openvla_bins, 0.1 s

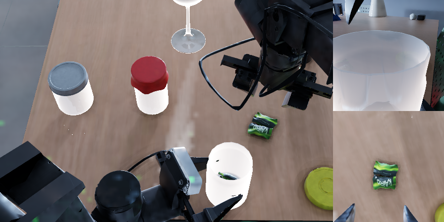R 173 -23 743, 11 37 92, 91 33 -24, 47. L 92 112 720, 92 -32 23, 39 74 -55, 71. Camera 705, -5 -58 -81

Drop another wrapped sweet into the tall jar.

130 134 144 124 133 137 173 128 128 128 128 128 128 87
